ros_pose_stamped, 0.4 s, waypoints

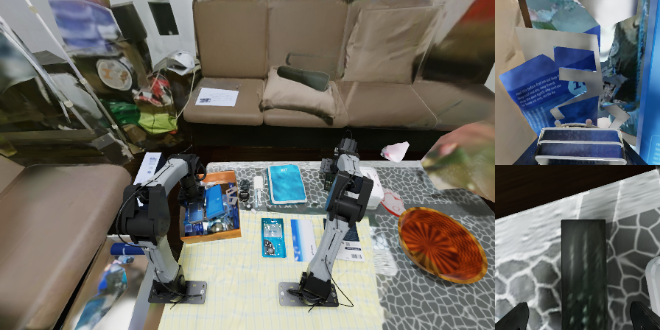R 517 -434 60, 45 -14 -88, -30 -95 0, 84. L 301 207 88, -20 -2 -98, 10 -100 0, 57. Camera -89 -45 838, 64 4 -77, 2 -100 -3
right_pose: {position: {x: 0.5173, y: -0.4342, z: 0.0596}, orientation: {x: 0.960, y: -0.146, z: 0.238, w: 0.038}}
right_gripper: {position: 0.0840}
left_pose: {position: {x: 0.3013, y: 0.2069, z: 0.0881}, orientation: {x: 0.994, y: 0.048, z: -0.102, w: 0.007}}
left_gripper: {position: 0.0571}

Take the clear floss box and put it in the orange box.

right_pose: {position: {x: 0.5117, y: -0.4357, z: 0.0322}, orientation: {x: 0.965, y: -0.150, z: 0.212, w: 0.033}}
right_gripper: {position: 0.0842}
left_pose: {position: {x: 0.3013, y: 0.2070, z: 0.0881}, orientation: {x: 0.994, y: 0.047, z: -0.102, w: 0.006}}
left_gripper: {position: 0.0721}
